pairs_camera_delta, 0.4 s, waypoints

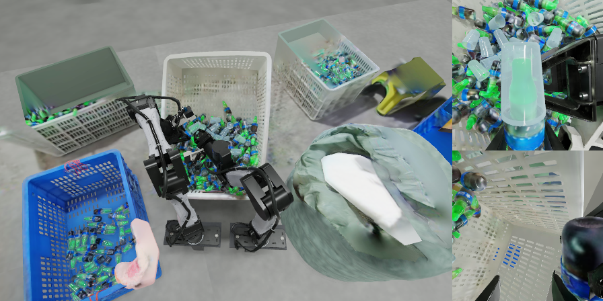R -115 -76 965, -57 -68 46, -33 -32 -89, 44. L -159 -60 930, 58 20 79, 44 74 -51, 31. Camera 1304, 2 -50 -87

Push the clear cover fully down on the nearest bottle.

R: position x=-6 y=-18 z=-30 rotation rx=+3.9 ry=-3.3 rz=+4.6 grip=+1 | L: position x=+2 y=+2 z=+4 rotation rx=-0.7 ry=+0.4 rz=+0.6 grip=-2
